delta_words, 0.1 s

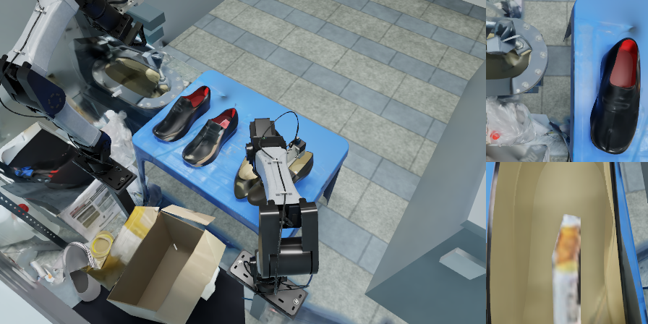R 122 833 472, 34 92 21, 68 -9 -73, 64. L -307 625 822, 29 87 40, 83 -2 -56, 92. Camera 943, 2 84 54, 100 -2 0

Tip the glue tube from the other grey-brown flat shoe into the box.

R left 56 up 41 away 9 tipaway 1 cw 1 tipleft 10 close 41 L right 0 tipaway 0
